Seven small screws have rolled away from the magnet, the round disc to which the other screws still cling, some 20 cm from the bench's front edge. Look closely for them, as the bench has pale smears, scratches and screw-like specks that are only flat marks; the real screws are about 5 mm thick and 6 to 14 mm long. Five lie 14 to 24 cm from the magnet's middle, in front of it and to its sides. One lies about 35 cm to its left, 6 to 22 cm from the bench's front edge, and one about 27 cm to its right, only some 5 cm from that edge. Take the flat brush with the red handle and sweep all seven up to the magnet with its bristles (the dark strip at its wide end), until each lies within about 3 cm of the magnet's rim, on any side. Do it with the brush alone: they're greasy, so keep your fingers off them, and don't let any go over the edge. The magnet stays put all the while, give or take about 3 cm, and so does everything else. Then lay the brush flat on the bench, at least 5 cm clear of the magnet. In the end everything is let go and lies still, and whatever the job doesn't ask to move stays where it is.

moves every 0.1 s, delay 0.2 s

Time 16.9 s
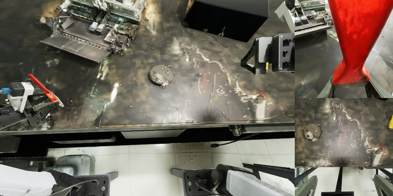C565 R568570307500590544600499503092 L419622306570536562567498426047

L499496502
L499497501
L499497501
L499498501
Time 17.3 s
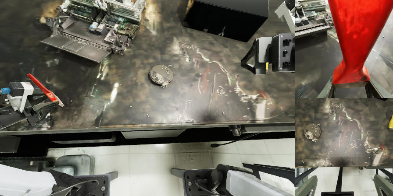C565 R568570307500590544600499503092 L419622306570535562567498426047

L499498501
L499498501
L499498501
L499498500
hold
hold
L499498501
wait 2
L498507498
L497515495500500500490
L500525496497499497490
L504535497494499495490
L515527503495499494490
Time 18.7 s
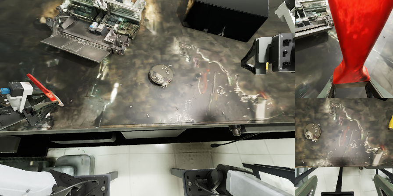C565 R568570307500590544600499503092 L418623307569535563568499426047

L522515509496499494490
L530507518498505495490
L532502524498510496490
L537503523499515498490
